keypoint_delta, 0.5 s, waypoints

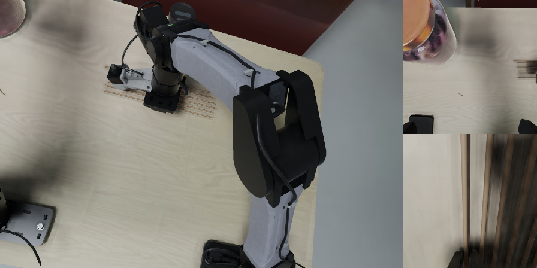R 59 688 310, -1 100 1, 18 0 98, 8. L -237 395 335, 7 89 46, 99 1 -17, 92. Camera 702, 21 92 32, 98 -22 0

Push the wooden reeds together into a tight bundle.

R502463505498501500500500508 L500500500
